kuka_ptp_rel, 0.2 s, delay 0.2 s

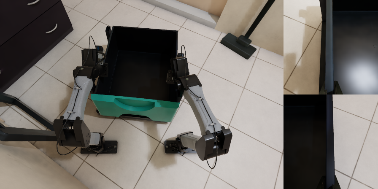R joints 15 69 67 -47 14 17, 327 -185 235, 67 -7 -74, -11 -99 -1, 10. L joints -3 78 73 -43 3 2, 373 202 236, 66 -9 -75, -12 -99 1, 10. Camera -179 -5 994, 46 0 -89, 0 -100 0

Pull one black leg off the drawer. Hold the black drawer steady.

R: PTP_REL {A1 0.98, A2 0.56, A3 0.42, A4 -0.08, A5 0.62, A6 0.79}
R: GRIP(0.0)
L: PTP_REL {A1 0.99, A2 0.10, A3 0.09, A4 -0.06, A5 0.65, A6 0.74}
L: GRIP(0.0)
